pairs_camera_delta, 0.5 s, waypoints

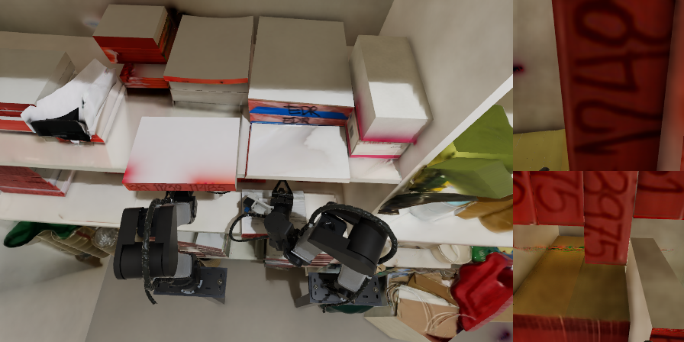R 81 48 858, 10 -82 57, -1 -57 -82, 58. L -163 -71 877, 27 -74 62, -4 63 78, 59. Camera 887, 1 -48 -87

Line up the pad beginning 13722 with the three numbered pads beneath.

R: position x=+0 y=+0 z=+0 grip=-1 | L: position x=+0 y=-1 z=+3 rotation rx=-0.1 ry=+0.0 rz=+2.0 grip=-1
